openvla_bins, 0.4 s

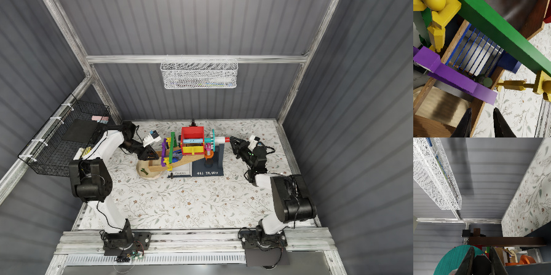R 132 10 872, -54 -66 53, 1 63 78, 17. L -262 99 875, 66 46 59, 45 38 -81, 23. Camera 894, -1 -63 -78

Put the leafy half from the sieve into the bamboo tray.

128 128 128 128 128 128 2 133 130 128 169 132 164 65
